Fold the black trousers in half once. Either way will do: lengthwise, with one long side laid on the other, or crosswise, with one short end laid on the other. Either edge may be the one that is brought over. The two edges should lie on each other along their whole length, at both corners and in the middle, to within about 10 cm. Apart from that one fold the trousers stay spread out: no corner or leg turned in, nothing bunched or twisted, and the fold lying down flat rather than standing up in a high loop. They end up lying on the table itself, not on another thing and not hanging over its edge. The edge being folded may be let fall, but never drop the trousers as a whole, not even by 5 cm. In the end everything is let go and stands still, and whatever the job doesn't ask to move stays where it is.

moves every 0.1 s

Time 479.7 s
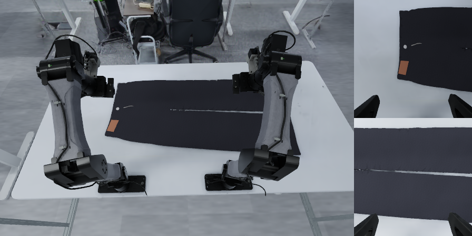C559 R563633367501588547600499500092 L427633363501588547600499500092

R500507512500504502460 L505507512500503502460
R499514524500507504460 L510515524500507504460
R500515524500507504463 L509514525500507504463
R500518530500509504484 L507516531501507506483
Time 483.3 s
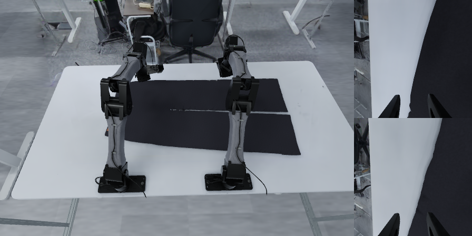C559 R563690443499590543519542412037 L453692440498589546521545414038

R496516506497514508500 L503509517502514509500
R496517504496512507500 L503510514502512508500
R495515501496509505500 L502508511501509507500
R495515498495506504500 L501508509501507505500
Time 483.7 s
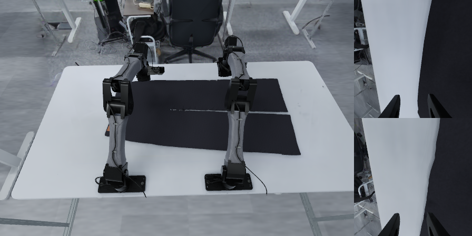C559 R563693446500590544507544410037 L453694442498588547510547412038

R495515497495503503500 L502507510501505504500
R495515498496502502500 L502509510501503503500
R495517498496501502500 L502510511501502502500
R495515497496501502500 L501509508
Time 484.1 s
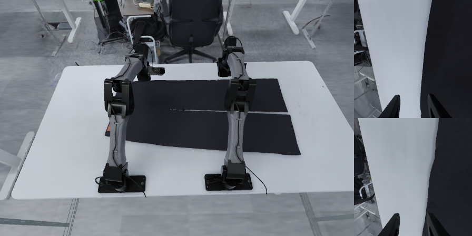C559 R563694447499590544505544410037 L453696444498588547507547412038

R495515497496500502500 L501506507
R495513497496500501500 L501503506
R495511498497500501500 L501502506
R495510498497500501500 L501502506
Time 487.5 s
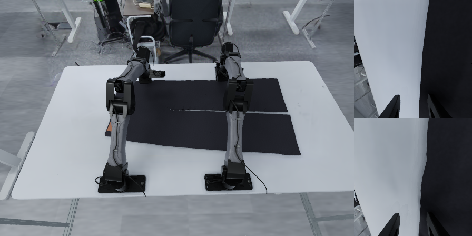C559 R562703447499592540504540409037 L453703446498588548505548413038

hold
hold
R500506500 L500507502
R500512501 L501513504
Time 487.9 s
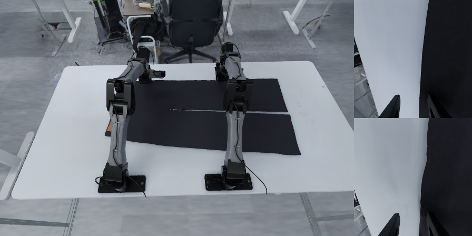C559 R561704447499591541504541409037 L453703446498587548505548413038

R500519501 L501520504
R499525500 L500526502
R500524499 L500526500
R500524498 L500525497497500500500
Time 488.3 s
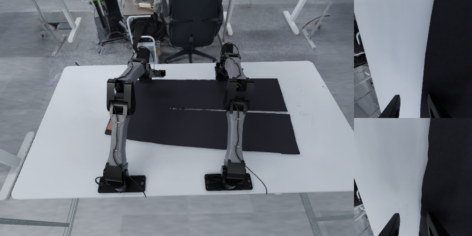C559 R562704449499590544504544410036 L454703449498585552505552415037

R500524496496500500464 L500526494495500500463
R499524495496500500464 L500526493494500501463
R500521496496500500486 L500521494495500500485
R500519496496500500491 L500518494495500500492
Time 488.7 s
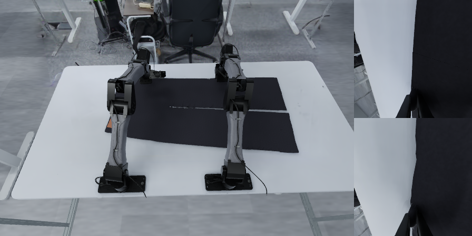C559 R561705449499590544504544410010 L454705448497586552505552415010

R499518496496500500491 L500518494495500500492
R500518496496500500491 L500518494495500500492
R499503497497500500491 L500504495496500500492
R499487498498500499491 L500490496498500499492
R499469495501500498491 L499473493501501498492
R498452491505500497491 L499457490504501497492
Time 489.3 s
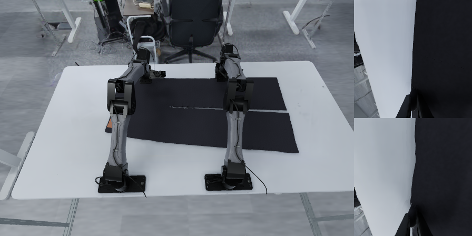C559 R561705448499590543503543410010 L453705448497586552505552415010

R498438486508500497491 L500444485506501497492
R498423483511500496491 L501431483509502496492
R499427492511500496491 L502432492511502496492
R501440501511500496491 L503437500512501496492
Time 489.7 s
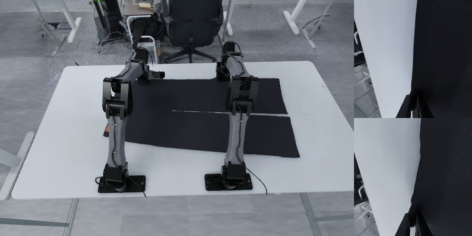C559 R561696442499590544503544410010 L453698442498586551505551414010

R501455506509500496491 L503450506511501497492
R500462506508500496491 L503461505509501497492
R500462506508500496491 L503462506508501497492
R500462506508500496491 L503461506508501497492
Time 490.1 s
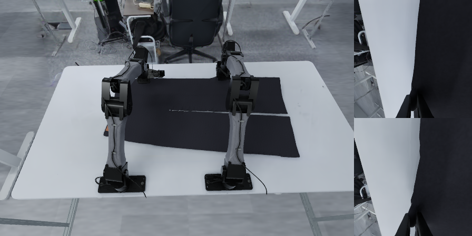C559 R561695442500589545503545411010 L453696442498585553505553415010

R501462506508500497491 L503462505508501497492
R501466506508499498491 L503465505507501497492
R500474505506499498491 L502474504506501498492
R499487504503499499491 L501488503503501499492
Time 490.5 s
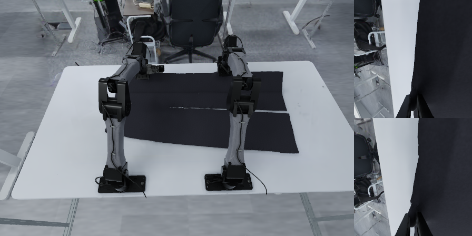C559 R561685443502586550503550414010 L453687443500582558506558418010

R499499503 L501498503
R499502503 L501502502
R499503503 L501502502
R499503502 L501502502
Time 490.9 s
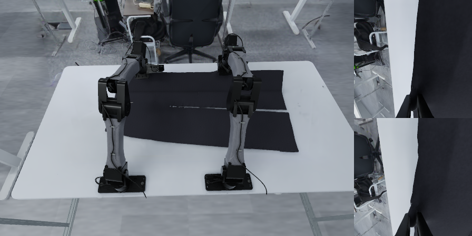C559 R561684443502586551504551414010 L453687443501581558506558419010

R499505502 L501502502
R500507501 L501503501
R500507501 L501503501
R500507501 L501504501
R500507501 L501504501
R500507501 L501504500
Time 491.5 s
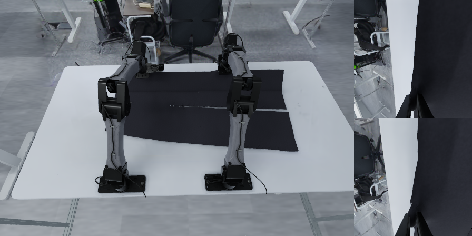C559 R561683444503586552504552414010 L453686444501581559506559419010

R500507501 L501504500
R499507500 L500505500
R499506500 L500505500
R500504499 L500505500
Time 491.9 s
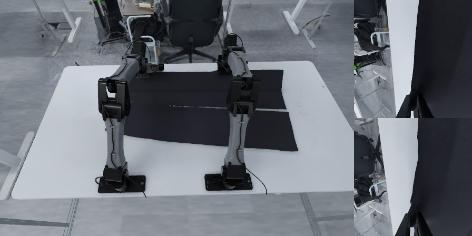C559 R561684444503586551504551414010 L453686444501581559506559419010

R500504499 L501505500
R499487491502500499491 L500489492501500499492
R498471482504500498491 L499474485503501498492
R498453468506501498491 L498458473504501497492
R497432456508501497491 L498441462505502497492
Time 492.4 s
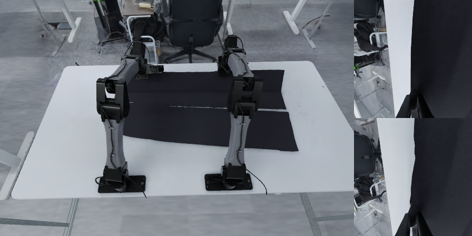C559 R561681440503585553504553415010 L453683440502581559506559419010

R498439465507501497491 L499444470505502497492
R498443460507502497491 L499445465505502497492
R496451454506502497491 L498452458504502498492
R495454439505502497491 L497455444503502498492
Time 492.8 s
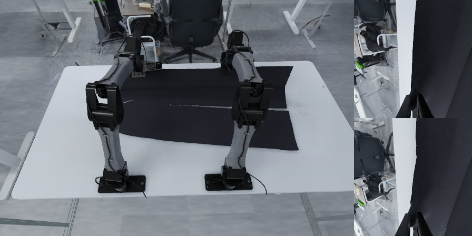C559 R561666429505581559504559419010 L453670430505579562506561421010

R495447435507502497491 L497447440505502498492
R496451440509502498491 L496449444506501498492
R496460445508502498491 L495459448506501499492
R497472449506502498491 L496471451504501499492
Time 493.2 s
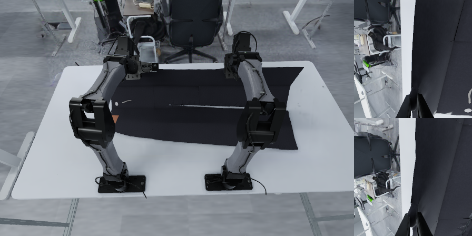C559 R559652412506575566504566425010 L451656415507575566505566425010

R498485464503502498491 L498483464
R499488462503502498491 L499486463502500499492
R500489457503502498491 L500488459503500499492
R500488448504502498491 L499488450503501499492
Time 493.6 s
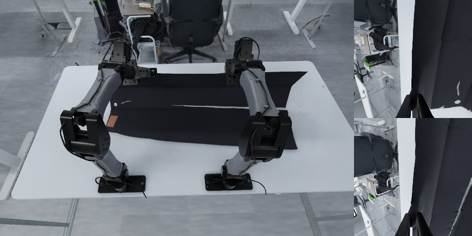C559 R558650402506574568504567426010 L450653405507574567504566425010

R500485460505502498491 L500486462504500499492
R500488459504503498491 L500489463503500499492
R500496456501503498491 L500497459
R500502447499504498491 L500502450499501499492
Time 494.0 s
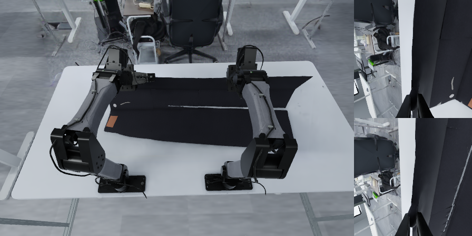C559 R558647391507570571504571430010 L450650395508572569504569428010

R501499457500504498491 L500500460
R500503456499504498491 L500504459499501499492
R501510453498504499491 L501511457
R501515445497505500491 L501516448497502500492
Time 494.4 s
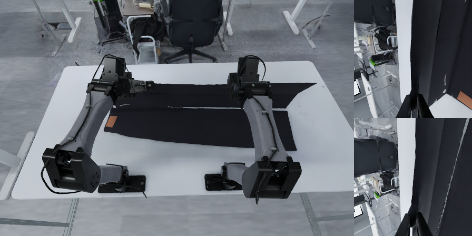C559 R557646380508568573504573431010 L449650384509570570503571429010

R501512455497504500491 L501511459
R500515456497504500491 L500514460497502500492
R500520456497504501491 L500521458497502500492
R500526449496505501491 L500528450496502500492
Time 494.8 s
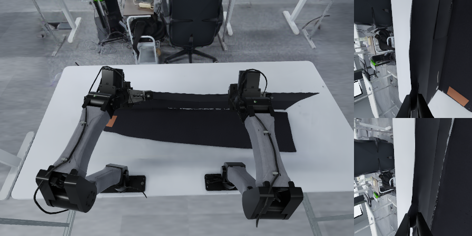C559 R557648369510568573504573432010 L449652374509570571501571430010

R500521459496505502491 L500521460496501500492
R500525461496505502491 L500523463497501499492
R501529461497505503491 L501530463496501499492
R501535455497505503491 L500538456495501499492
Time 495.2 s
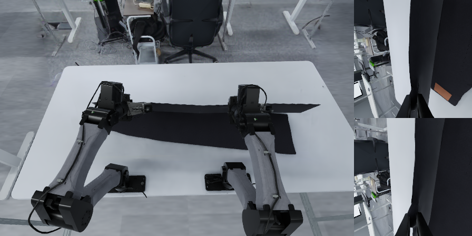C559 R556654358511568573505573432010 L449657364510570571499571430010

R501528464497505504491 L501526466497500499492
R500531468497505504491 L500528470
R499535468497505504491 L499535471
R498543464497504505491 L497543467497499499492
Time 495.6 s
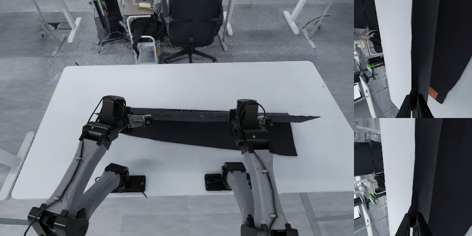C559 R557662350512568572504572431010 L449665355511571570499570429010

R498534471497504505491 L498531475
R498531476498504505491 L498529480
R498530480498503505491 L498529483
R498535479497503505491 L498533483498499500492
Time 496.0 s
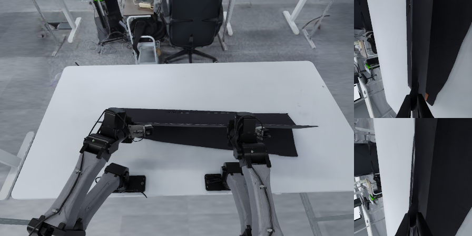C559 R557669344513567573503573432010 L449672349512571569498570428010

R497531481498503505491 L498528486
R498525484498504505491 L498522489
R498523486498503504491 L498520490
R498520487498503504491 L498517492
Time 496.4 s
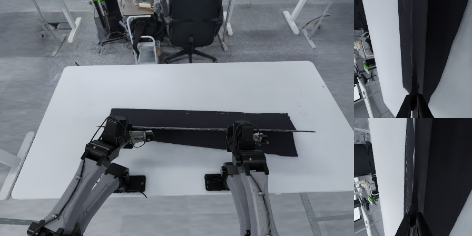C559 R557674341513568573502573432010 L449677346512571570498570429010

R498519488498503505491 L498516493
R498519489498503505491 L498515494
R498520489498503505491 L498516493
R498520489498503505491 L498516493
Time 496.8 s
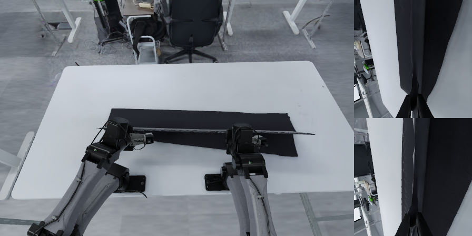C559 R557677339513567573502573432010 L449680345512571570497570429010

R498519489498503505491 L498515494
R498516491498503504491 L498513495
R498514492497503504491 L498512496
R498513493497503504491 L498510497
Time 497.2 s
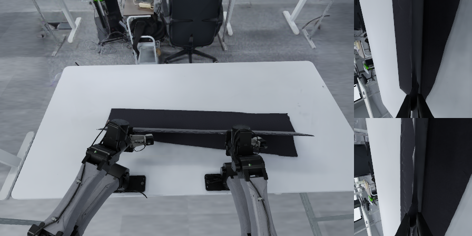C559 R556678339513567573502574432010 L449681344512571570497570429010

R499513493497503504491 L498510497
R499513493497502505491 L498510497
R499513493497502505491 L499510497
R499511494498502504491 L499508497
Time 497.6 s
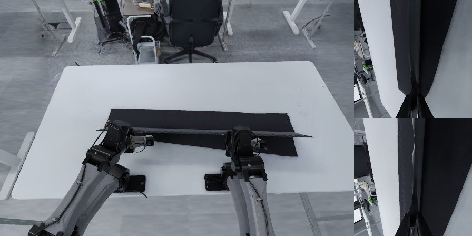C559 R557679338513568572500573431010 L449682344512571569497570429010

R498508495498501502491 L499504498
R499504497
R500502498
R500502499
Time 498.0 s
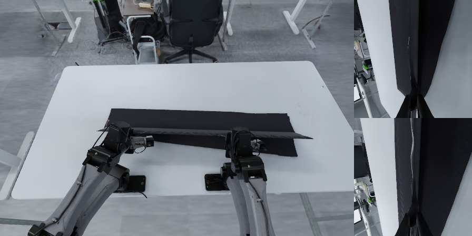C559 R556681337513569571499572431010 L449683343512571570497570429010

R499502499
R499502499
hold
hold
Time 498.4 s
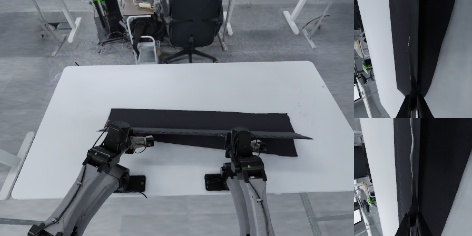C559 R556681337513569571498572431010 L448683343512571570498570429010

hold
R500501499500500501533 L499500500500500501534
R500500500500500501533 L499500500500500501534
R500500500500500500524 L499500501500501501524
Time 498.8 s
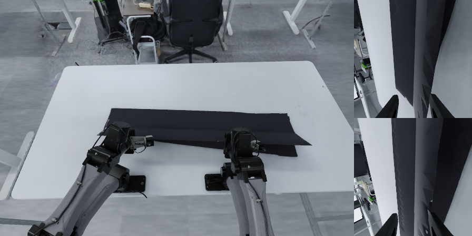C559 R555681337510569571497572430042 L448683343512571569500570429042

R503499500
R503499500
R504499500
R502489496498495498500 L499490496498501503500
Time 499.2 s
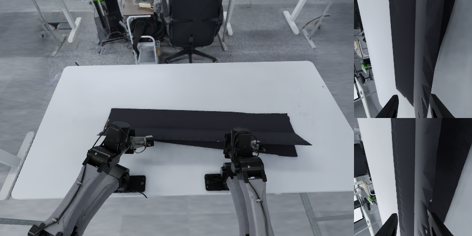C559 R555681337510570571497571430042 L448683343512571569499570428042

R501479491496490498500 L498480491495500503500
R501457491494481499500 L494459490492499504500
R496439495493471499500 L489445491488497505500
R494433502492462500500 L483444494485496506500
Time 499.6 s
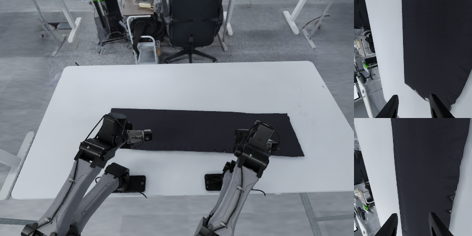C559 R564669333513577563495564423042 L448667344510572568499569427042

R489435507494454501500 L479450495482497507500
R494442509495454502500 L477459494480499507500
R500446508496458502500 L477463494480502506500
R510449507498469499500 L471464491482504504500
